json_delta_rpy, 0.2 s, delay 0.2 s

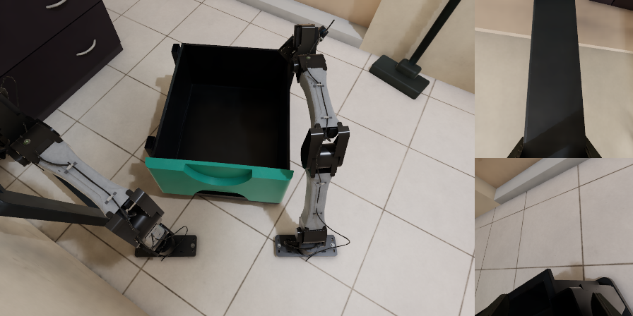R 602 -202 274, 82 -3 -57, -41 -72 -56, 67. L 126 614 457, -13 98 -17, 19 -14 -97, 41. Camera -179 -5 994, 46 0 -89, 0 -100 0

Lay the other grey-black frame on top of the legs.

{"right": {"position": {"x": -11.6, "y": -6.2, "z": 32.4}, "rotation": {"roll": -2.2, "pitch": -6.8, "yaw": 3.1}, "grip": 0.66}, "left": {"position": {"x": 5.7, "y": -26.4, "z": 30.0}, "rotation": {"roll": 3.0, "pitch": -2.9, "yaw": -4.2}, "grip": 0.00}}
